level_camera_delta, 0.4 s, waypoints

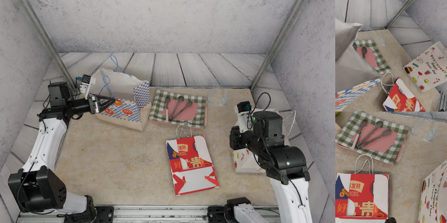R 246 599 336, -15 68 72, 98 0 20, 0. L -228 628 488, 85 25 46, 51 -62 -60, 46. Camera 959, 1 82 57, 100 -1 0

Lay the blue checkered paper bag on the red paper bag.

R500499500500500500500 L406479576534497487501
